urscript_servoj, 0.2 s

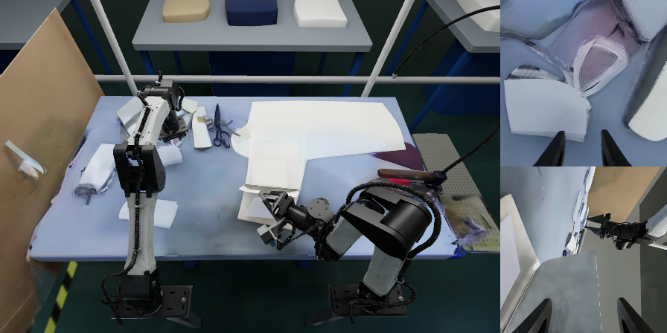R joints 41 106 16 83 -12 -104, 272 -17 99, 60 79 -12, -11 23 97, 61. L joints -2 148 144 -77 -6 -27, 530 305 67, 16 9 -98, 44 -90 -2, 33. Camera -105 40 825, 56 -2 -83, -1 -100 1
servoj([0.7159, 1.8527, 0.2825, 1.4437, -0.2098, -1.8208]) # right
rq_move(89) # right
servoj([-0.0262, 2.5754, 2.5161, -1.3494, -0.1003, -0.4669]) # left
rq_move(164) # left

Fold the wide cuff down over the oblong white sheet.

servoj([0.8294, 1.7274, 0.2917, 1.3593, 0.0917, -1.6782]) # right
rq_move(87) # right
